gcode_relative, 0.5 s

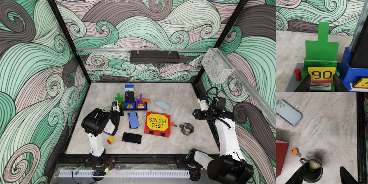R 266 -366 191, 52 3 -85, 6 -100 0, 60. L 397 219 84, 98 0 -19, 2 -100 9, 39. Camera -120 60 894, 64 0 -77, 0 -100 1

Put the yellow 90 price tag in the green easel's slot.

T1 G91 G1 X0.0 Y0.0 Z0.0 A0.0 B0.0 C0.0 S60.3
T2 G91 G1 X0.2 Y0.2 Z-5.5 A0.1 B0.5 C0.2 S35.6
